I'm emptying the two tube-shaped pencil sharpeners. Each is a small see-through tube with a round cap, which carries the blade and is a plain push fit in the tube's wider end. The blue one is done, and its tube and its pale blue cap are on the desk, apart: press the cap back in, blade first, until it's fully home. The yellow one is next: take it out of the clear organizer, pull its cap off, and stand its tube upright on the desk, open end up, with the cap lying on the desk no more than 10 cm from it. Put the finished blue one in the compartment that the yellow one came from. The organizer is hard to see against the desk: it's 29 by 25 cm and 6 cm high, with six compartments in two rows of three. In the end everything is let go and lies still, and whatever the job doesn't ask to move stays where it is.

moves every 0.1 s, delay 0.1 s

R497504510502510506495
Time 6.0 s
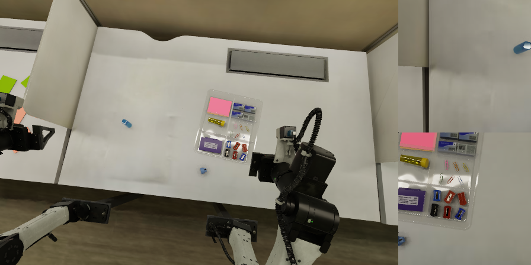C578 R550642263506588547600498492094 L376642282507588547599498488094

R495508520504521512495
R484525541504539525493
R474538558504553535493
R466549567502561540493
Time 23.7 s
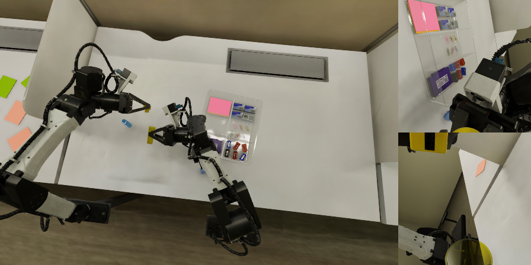C578 R452676286402514511517590540022 L455662308592540503539411476025

R503517535550542479500 L491566505462471536500
R510509536552543475500 L485568502464468540500
R516504536552543472500 L480567500466466543500
R521503533547542469500 L475566497469465546500
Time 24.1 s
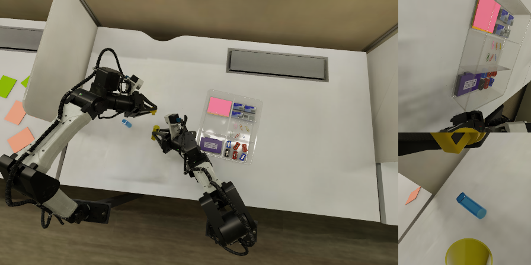C578 R453692292422528556561556557022 L456679310570571505569431521025

R524506529542541468500 L471566494472464549500
R524510522534537470500 L467565492477464552500
R523511516529533472500 L464563489481464554500
R517509511522524482500 L467556490487471547500
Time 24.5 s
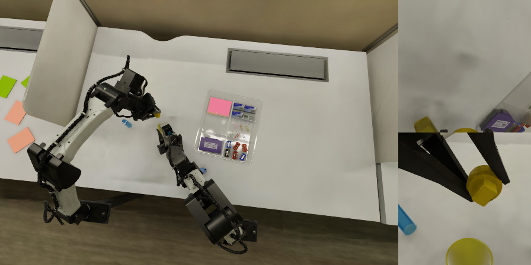C578 R457700297450528582587516547022 L455693310540592503579464551025

R510507508516515491500 L469549491492477540500
R505504507512509499500 L472539493495485528500
R500502505509505503500 L476532496498490519500
R496498504508503505500 L479528497499494513500
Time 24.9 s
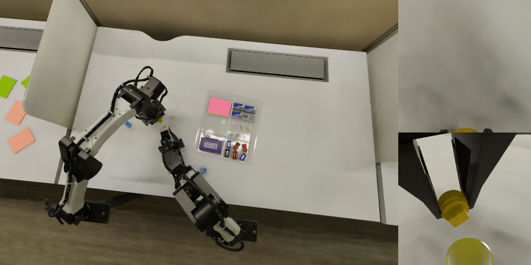C578 R461708298467526590594497535022 L453707309511599501574491566025

R495501502505501504500 L481531496499496511500
R495501501504501502500 L483530496498497510500
R494500501 L485525497499498509500
R495500501 L486519499500498508500
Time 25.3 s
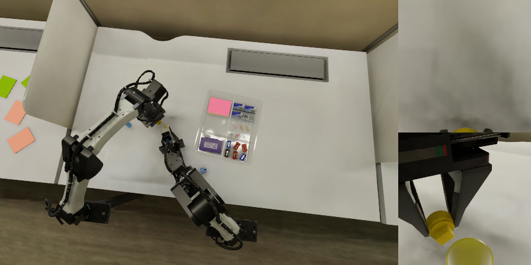C578 R461709299467522592594498534022 L451712308507600499573495568025

R494501501 L486518497499498508500
R495501501 L486516497499498508500
R495500501 L486515497499498508500
R495501500 L486515497499498508500
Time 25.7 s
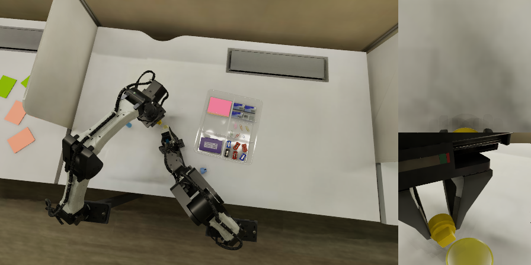C578 R461709299468521592594498533022 L451712308507600500573495568025

R496501499 L486515497499498508500
R497501499 L487513497499499507500
R498501499 L491510499499499506500
R498501499 L495506499500499504500
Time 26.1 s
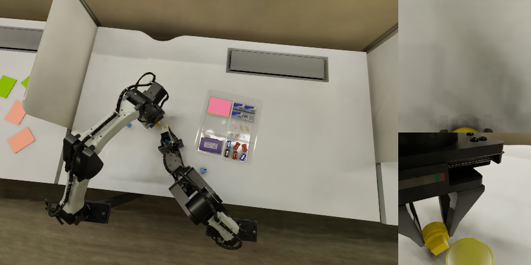C578 R461709299469520593595498533022 L448715308502600499572499569025

R498501499 L497502500
R498500499 L498501500
L498501500
L498501500
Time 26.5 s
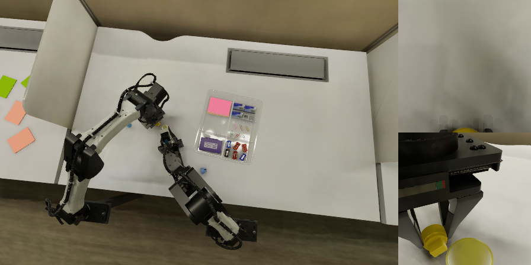C578 R460709299468520593594498533022 L448716308501600500572500570025

L498501499
L498501499
hold
L498501499
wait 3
R500501500499500500535 L499501499499500500532
R500500500499500500535 L499501499499500500532
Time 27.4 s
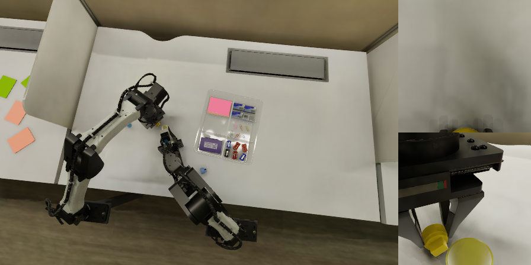C578 R460709299468520593594497533029 L447716308500600500572500570031

R500499500500500501521 L500500499499500499519
R499495501 L502497499
R499494501 L503498499
R499494501 L503498499
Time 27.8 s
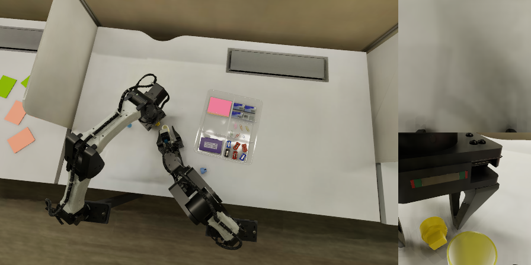C578 R460710299469522592594496533056 L447717308498600500572501570056

R502492496 L501491497498501499500
R504490490 L500485495
R509483480500500501500 L500472494497500499500
R513475472500501501500 L501458495
R514461474496502503500 L501446501501497496500
R514456479492504505500 L498442502502495494500
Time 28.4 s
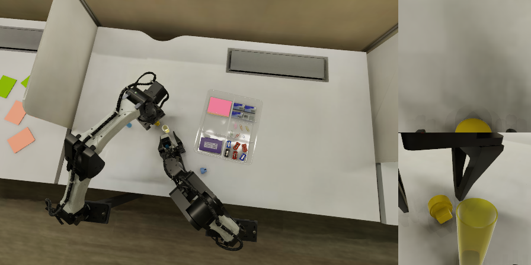C578 R462710292467526591593496536056 L447711308498600499572502570056

R523460479479510511500 L476444501503484489500
R533472475465515514500 L456441503506473483500
R542486468454522519500 L435450499508464479495
R547497464448526521500 L432455504515460474495
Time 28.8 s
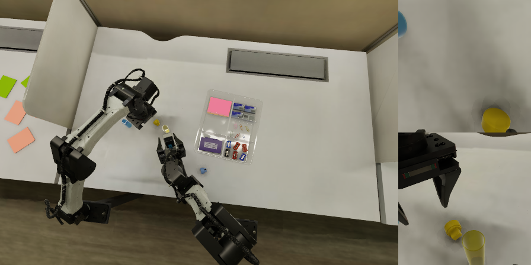C578 R465691286467534588594516529056 L435704305498600496560505580055

R549506462446532522500 L454470503515470478500
R553512459445537522500 L477483503512480482500
R555518453446542521495 L502486511511491485500
R556520449448546520495 L513485510509497487500
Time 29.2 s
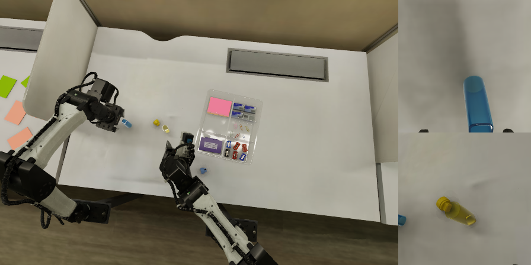C578 R475687278476564573588545489055 L413701302507600502530496595052

R554522447453548517500 L516477512510499488500
R552521447457549515500 L514475511510500490500
R549524447461550511500 L512475509509500490500
R547524449464550509500 L512475508508500491500
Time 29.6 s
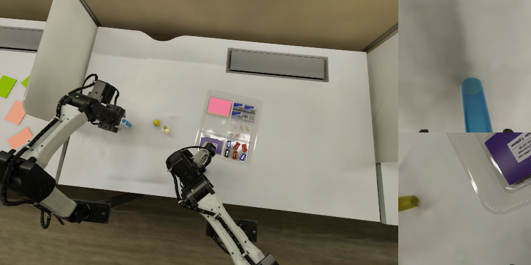C578 R488694266489588547562543434052 L414702302510599503529494596052

R538519459473540505500 L510477506507500492500
R530516468480530502500 L507483505505500494500
R521511476486518499500 L504491503503500496500
R517509481490511498500 L502498502
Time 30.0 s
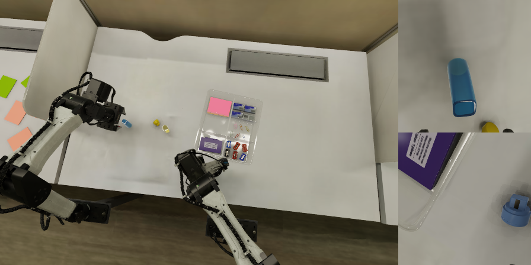C578 R496699258494595529530529409052 L417696304517598509528486595052

R516507483492506497500
R515507485493504496500
R515507485493503496500 L498501500
R515507485493503495500 L498501500
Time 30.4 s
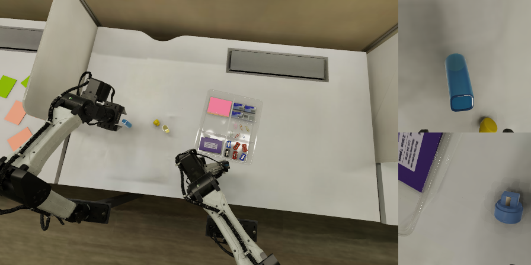C578 R496699257494596527525527407052 L417696304518598510528486595052

R514506486494502496500 L498501500
R510504489495501497500
R506502493497501498500
R502499497
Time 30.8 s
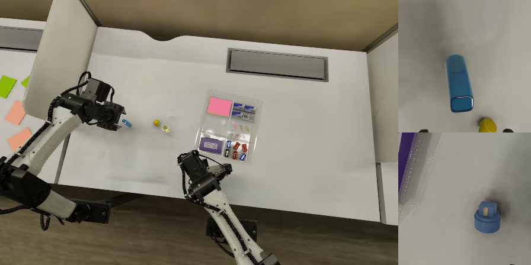C578 R500701254498598522524521405052 L417696304518598510528486595052

hold
R499498501
R499498502
R499498502
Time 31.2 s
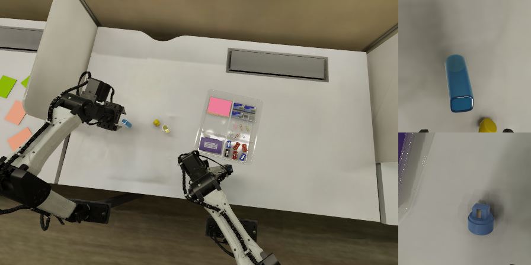C578 R500701253499598520523520405052 L417696304518598510528486595052

R499498502
R499498502
R499498502
R499498502
R499498502
R499502502500500500500 L500505501499500501500
R499507502498500498500 L501509501498500501500
R499516502494501496500 L501518502495500502500
R499525502491501494500 L501528502493500503500
R499533502488501492500 L501537502490500503500
R498533504488501492500 L501541503490500504500
R496527506491501493500 L502535504491500503500
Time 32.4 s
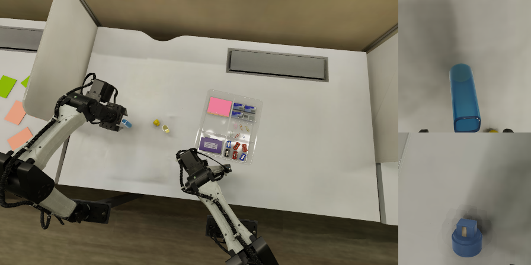C578 R501710252507599508524506403052 L417704303516599502528494596052

R496523505492501495500 L502527505494500502500
R497516505495501497500 L503518506496500501500
R497511505497500498500 L502514506
R497507505 L502511506
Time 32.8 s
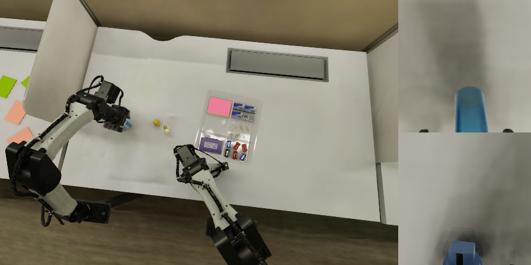C578 R501715252511599501524498403052 L417709303514599498528498596052

R496506505 L502509505
R496505505 L502508505
R497505505 L502508504
R497505505 L502508504
R497505505 L502508504
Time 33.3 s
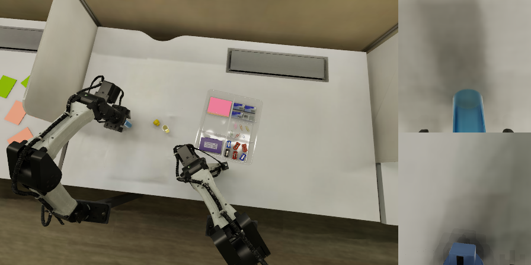C578 R501716252512599501524498403052 L417710304514599498528498596052

R498504504 L501507503
R499502502 L501504501
hold
hold
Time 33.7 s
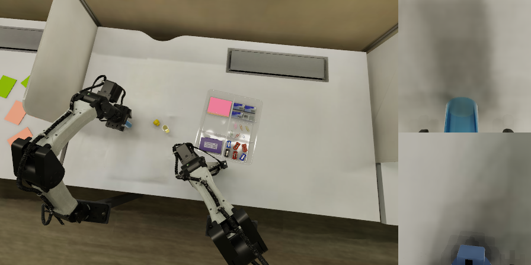C578 R500717253512599500524497403052 L417712305514599497528499596052

hold
L500500498
L500500498
L500500498
L500500498
L499500498
L499501498
L500501498
R500500500500500499495 L499500496499501501495
R500500500500500499495 L498500493498501501495
R500500500500500500493 L498500493498501501493
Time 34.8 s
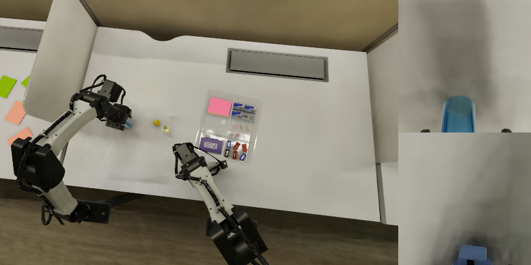C578 R500717253512599500524497403049 L417712305514599497528499596049

R500500499500500500493 L499501494498500501493
R500500499500500500493 L499500494499501501493
R501500499500500500493 L499500495499501501493
R500500499500500500493 L499500494499500501493
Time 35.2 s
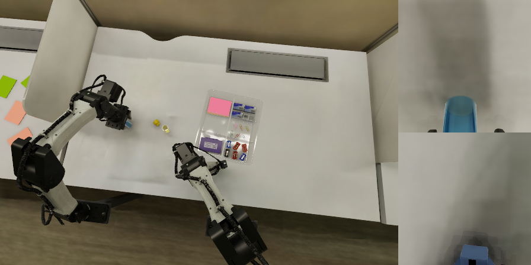C578 R500717254512599500524497403038 L417712305514599497528499596038

R500500499500500500493 L499501494499500501493
R500500499500500500493 L499501495499500501493
R500500499500500500493 L498501495499500501493
R500500499500500500493 L498500496499500500493
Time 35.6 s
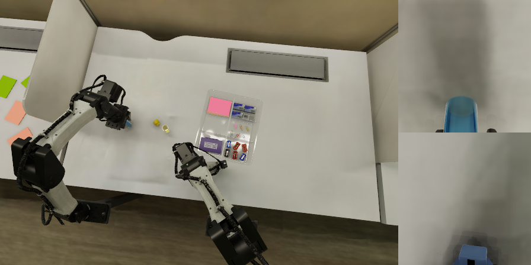C578 R500717254512599500524497403029 L417712304514599496528500596029

R501500499500500500493 L498500497499500500493
R501500499500500499493 L499498498500500500493
R500500499500500500495 L500498499500500500493
R501500499500500500495 L500498499500500500495
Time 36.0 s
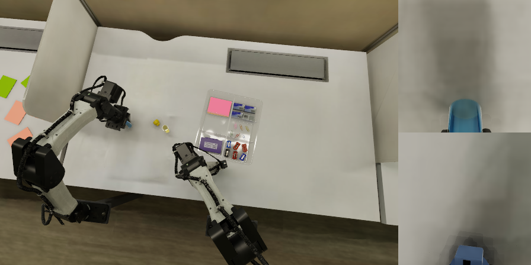C578 R500717254512599500524497403025 L417712304513599495528501596023

R501500499500501500506 L499498499500500500495
L500498499500500500506
L500498499
L500498499
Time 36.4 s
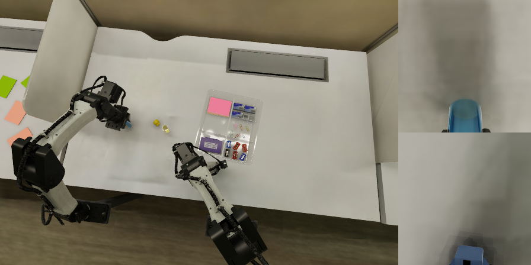C578 R500717254512599500524497403025 L417712304513599495528501596022

L499498499
L500498499
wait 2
L500498501
L500498502
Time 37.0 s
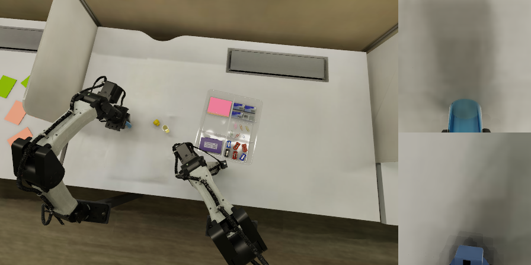C578 R500717254512599500523497403025 L417712303513599494528502596022

L500498502
L501498502
L501498503
L501498502
R501494497498498499500 L501492500
R502487495497497499500 L501485498499500499500
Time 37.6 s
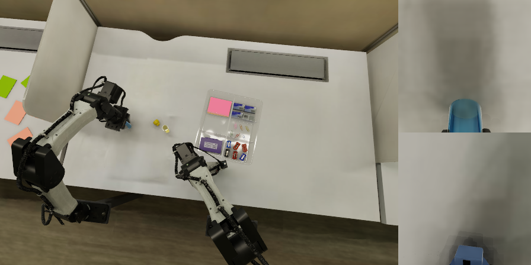C578 R500717254512599500523497403025 L417712303513599494528502596022

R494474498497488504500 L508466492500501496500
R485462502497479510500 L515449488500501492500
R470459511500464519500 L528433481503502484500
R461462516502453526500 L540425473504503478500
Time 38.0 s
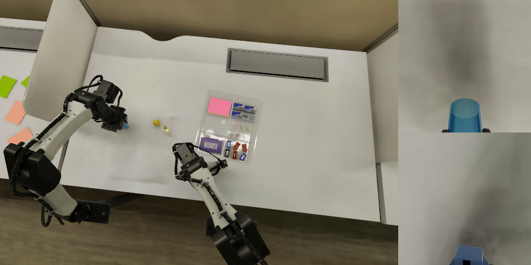C578 R498712253508600499533497406025 L417704300515599494528502596022

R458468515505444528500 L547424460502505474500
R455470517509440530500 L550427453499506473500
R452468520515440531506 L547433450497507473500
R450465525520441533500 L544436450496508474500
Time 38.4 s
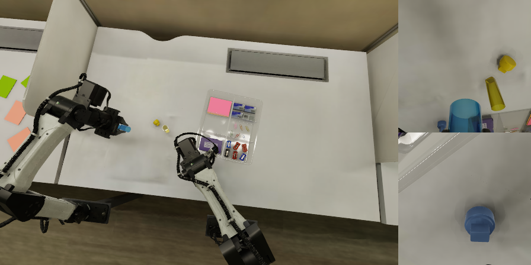C578 R490705254485599497572509431020 L428678289537593500532488594022

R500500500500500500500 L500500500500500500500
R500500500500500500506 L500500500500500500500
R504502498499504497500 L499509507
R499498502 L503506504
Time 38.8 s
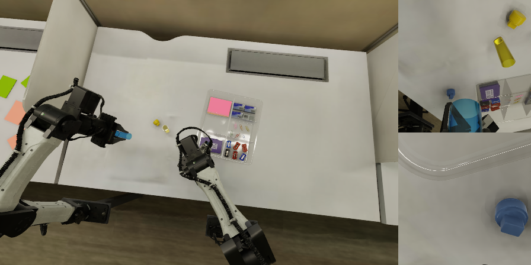C578 R486704255475597496581519445016 L432670282544590499534485593022

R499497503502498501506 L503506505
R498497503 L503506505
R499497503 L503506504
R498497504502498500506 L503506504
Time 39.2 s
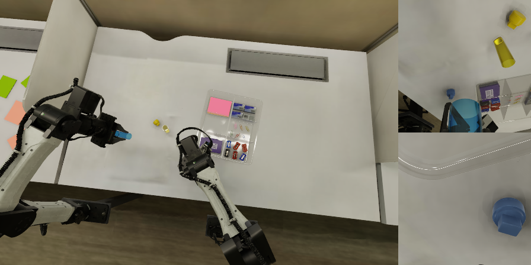C578 R486704255475597495581518445011 L432670282544590499534485593022

R499497504 L503506504
R498497504 L503506504
R498496504502499501506 L503505504
R498496504 L503505504
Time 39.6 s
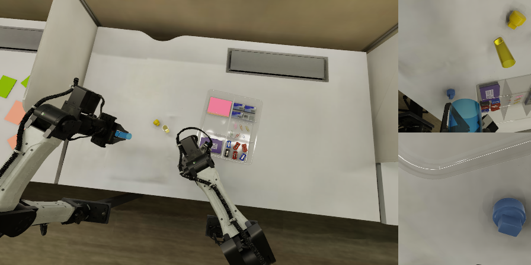C578 R486704255475597495582518446007 L432670282544590498534485593022

R498497503 L503503504
R498496503501500501506 L503500503
R498497503 L502499502
R498497503 L502499502
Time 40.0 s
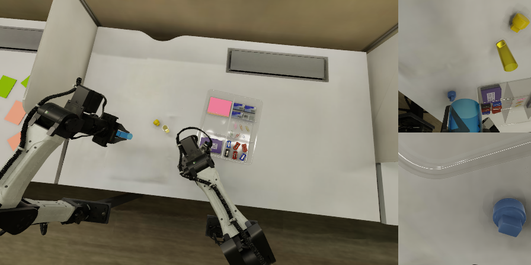C578 R486704255475597495582519446003 L432671282543590497534487593022

R499497503501500500506 L501499502
R499498502 L501499501
hold
hold
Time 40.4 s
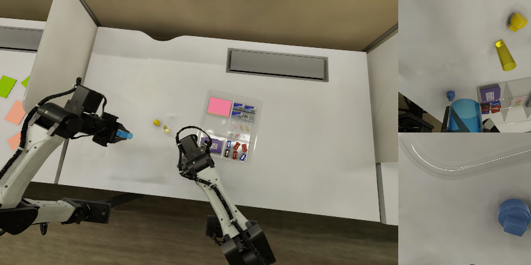C578 R486703256475597497582520446000 L433671283544590498534486593022

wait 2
R503493494497500500514 L510503498500502502500
R505486490495500501506 L521506496501504504500
R516470482489503508513 L544513491501510507500
R527457476485506515510 L563516487503514510500
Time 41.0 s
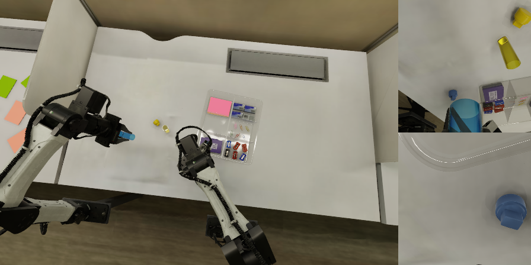C578 R487700254474596495582519446010 L438674280542590493539489591022

R541456470482514527533 L572517485505516512500
R545461463482517535525 L572518483507515512500
R543479458486521541528 L568519481508514512500
R537495454490522543516 L564521478509513513500
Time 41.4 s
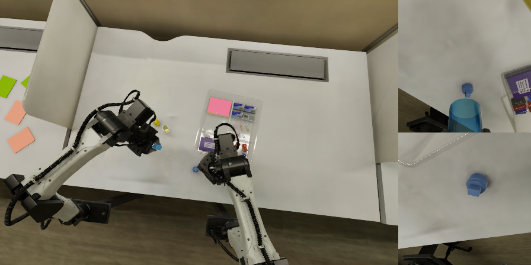C578 R506687250448586497559533427049 L465681271532594487561490579022

R522504461493519536509 L562523474509513513500
R511504473497516529500 L559525469508514514500
R497499485500507520500 L545527471507511514500
R491497490501503514500 L532528476505509513500
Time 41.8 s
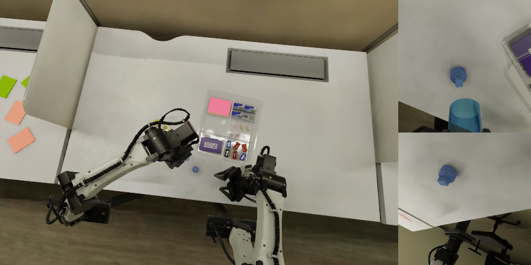C578 R516690242429570507532541415058 L491690261525596489575488565022

R489495493500500511500 L509528486503504514500
R489497492498500509500 L497526494502501513500
R490498492497501509500 L488520500501499512500
R490499492496501508500 L487514501501498510500
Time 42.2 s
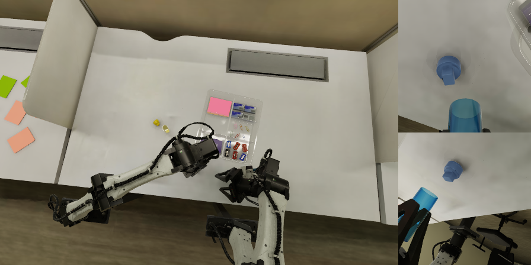C578 R515689242427568509532545417058 L497698256518598487580493560022

R492499493496501507500 L489507502502498508500
R495499495497501505500 L489503502503498507500
R497499498498501503500 L489502503503498506500
R499501499 L489502503502498506500
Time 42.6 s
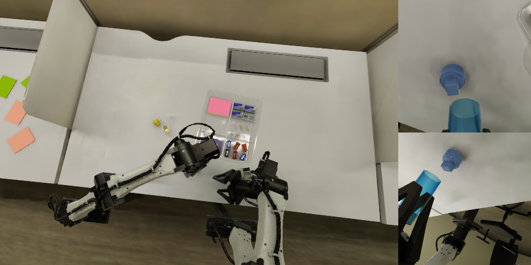C578 R513688240423563508529545416058 L496700256516598487580495560022

L489502503502498506500
L489502502502498506500
L490501502502498506500
L493501501501499504500
